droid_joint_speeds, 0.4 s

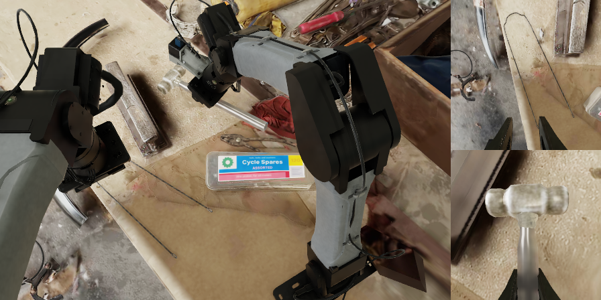R joints -3 111 79 -32 -16 -25, 460 -189 55, 43 25 -87, 44 -90 -4, 20. L joints -29 97 91 -70 -9 -30, 327 56 176, 29 1 -96, 3 -100 -1, 29. Camera 22 -8 681, 40 -23 -89, -50 -87 0

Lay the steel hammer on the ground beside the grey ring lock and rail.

[0.03, 0.13, 0.14, 0.02, 0.07, 0.12, 1.00, 0.00, 0.00, 0.00, 0.00, 0.00, 0.00, 0.68]
